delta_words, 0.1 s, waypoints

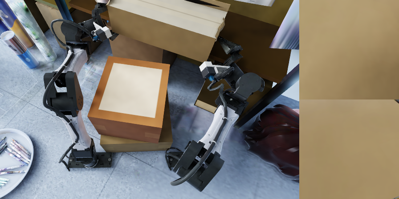R 220 473 468, -54 -19 82, 36 -93 2, 88. L -117 472 632, 95 -19 25, 25 95 -21, 88. Camera 890, 1 87 49, 100 -1 0

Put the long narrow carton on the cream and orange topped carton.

R right 1 up 19 near 6 tipaway 2 cw 1 tipright 1 open 1 L left 3 up 31 near 5 tipaway 4 ccw 2 tipright 2 close 1
